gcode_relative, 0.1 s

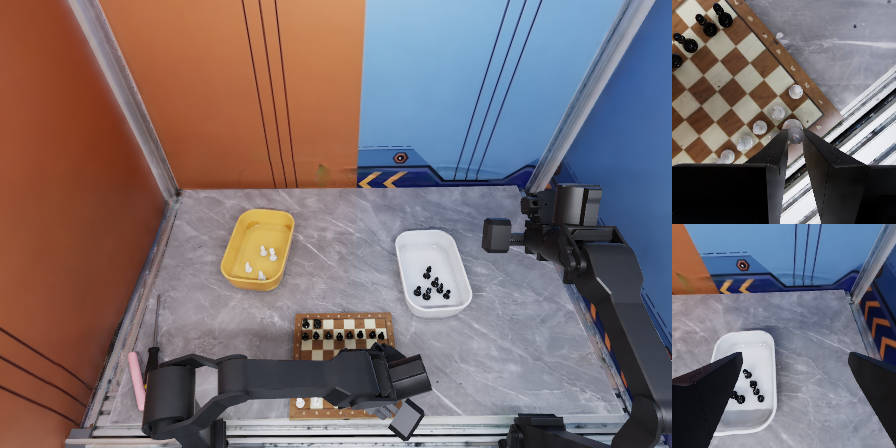R 352 -307 298, 78 0 -62, -1 -100 -1, 86. L 104 -29 77, 25 -21 -94, -65 -76 0, 9. Camera -128 55 878, 65 0 -76, 0 -100 0

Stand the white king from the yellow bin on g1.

T2 G91 G1 X0.2 Y0.6 Z-5.1 A0.0 B0.0 C0.0 S5.3
